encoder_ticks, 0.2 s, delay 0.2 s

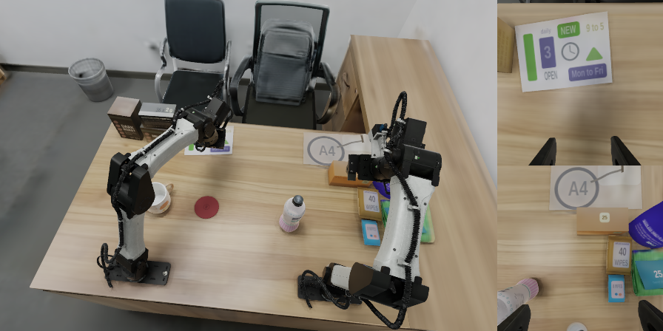R joints -12 76 98 -84 -6 -12, 272 -351 305, 48 0 -88, 2 -100 1, 94. L joints -28 114 105 -58 -15 -26, 437 123 161, 46 4 -89, 3 -100 -3, 47. Camera -152 -39 942, 54 2 -84, 9 -100 3
1907,2913,3158,1096,1977,1910,94,1727,3347,3247,1391,1882,1748,47

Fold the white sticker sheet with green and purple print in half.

1907,2913,3158,1096,1977,1910,94,1712,3579,3403,1494,1846,1690,47
